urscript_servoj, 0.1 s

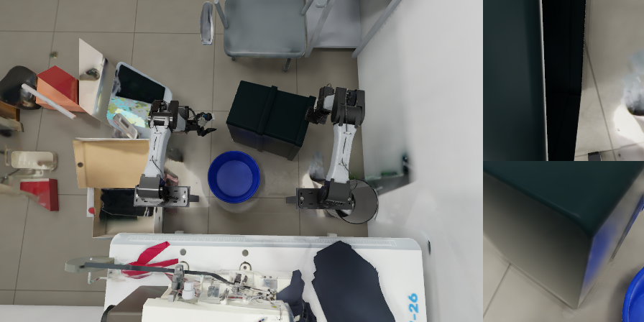R joints 179 191 98 29 52 58, -398 -169 385, -25 79 -55, 95 31 1, 66. L joints 172 171 97 -14 -4 10, -414 354 426, -5 -7 -100, 29 95 -8, 0. Camera 18 -6 1705, -16 0 -99, -2 100 0
servoj([3.1248, 3.3324, 1.7042, 0.5037, 0.9074, 1.0140]) # right
rq_move(72) # right
servoj([3.0065, 2.9768, 1.6885, -0.2432, -0.0761, 0.1696]) # left
rq_move(255) # left

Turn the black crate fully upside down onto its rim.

rq_move(70) # right
servoj([3.0585, 3.0313, 1.7257, -0.2450, -0.1785, 0.2075]) # left
